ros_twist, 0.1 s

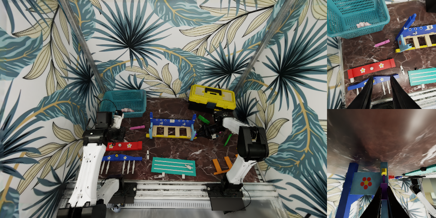R 325 -187 73, 3 71 -70, -100 4 1, 12. L 251 294 237, 55 -11 -83, -18 -98 1, 38. Camera -114 68 893, 63 -1 -78, 0 -100 2

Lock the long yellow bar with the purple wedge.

right_twist: {linear: {x: 0.002, y: -0.002, z: -0.004}, angular: {x: 0.00, y: 0.00, z: 0.00}}
right_gripper: {position: 0.000}
left_twist: {linear: {x: 0.000, y: 0.000, z: 0.000}, angular: {x: 0.00, y: 0.00, z: 0.00}}
left_gripper: {position: 0.038}
